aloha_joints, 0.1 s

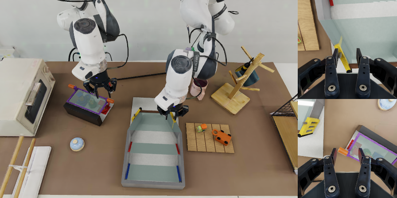R joints 24 1 -4 -114 -2 121 16, 548 -202 190, 8 1 -100, 10 -100 0, 50. L joints -64 31 40 -91 -20 116 -10, 613 108 104, 2 0 -100, -10 -100 0, 38. Camera 1060 -9 886, -58 1 -82, 1 100 1
[-1.124, 0.542, 0.702, -1.587, -0.357, 2.031, -0.168, 0.44, 0.417, 0.017, -0.078, -1.987, -0.032, 2.120, 0.280, 0.57]

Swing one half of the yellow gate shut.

[-1.105, 0.559, 0.652, -1.540, -0.345, 2.009, 0.014, 0.44, 0.417, 0.017, -0.078, -1.987, -0.032, 2.120, 0.280, 0.57]
